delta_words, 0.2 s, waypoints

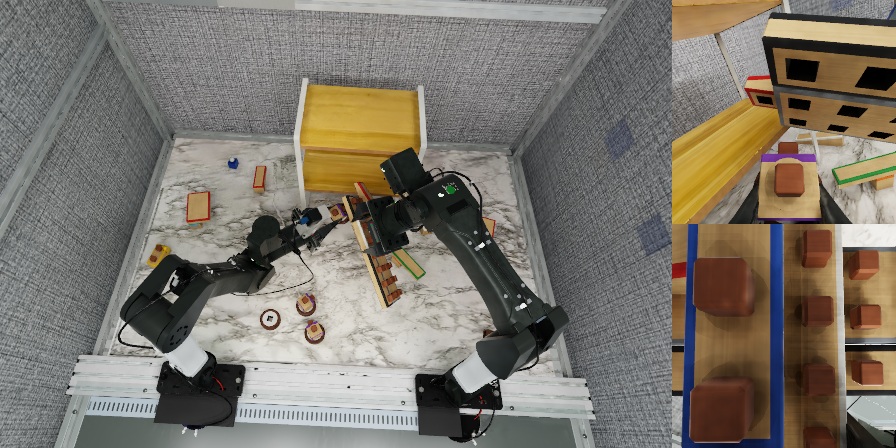R 70 703 357, -52 85 11, 34 32 -89, 63. L 11 785 450, 84 3 53, 51 25 -82, 31. Camera 981, 2 88 48, 100 -2 0

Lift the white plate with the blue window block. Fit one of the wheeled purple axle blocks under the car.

R right 0 tipaway 0 close 41 L right 19 up 1 away 6 tipnear 1 tipleft 1 close 31
